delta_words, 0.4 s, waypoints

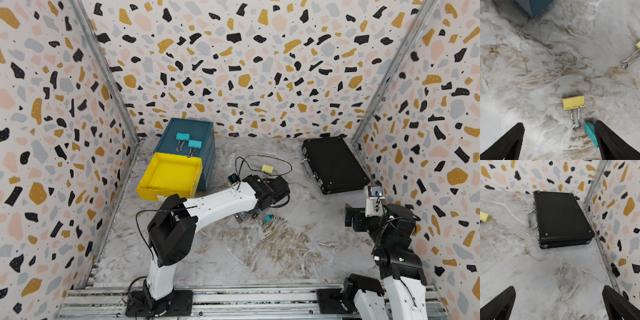R 417 664 385, 13 46 88, 98 -16 -5, 89. L 35 742 429, -20 86 47, 80 -13 58, 73. Camera 874, 2 75 66, 100 -3 0

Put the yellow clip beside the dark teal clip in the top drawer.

R right 0 tipaway 0 L right 44 down 34 away 20 tipnear 8 ccw 7 tipleft 1 open 1
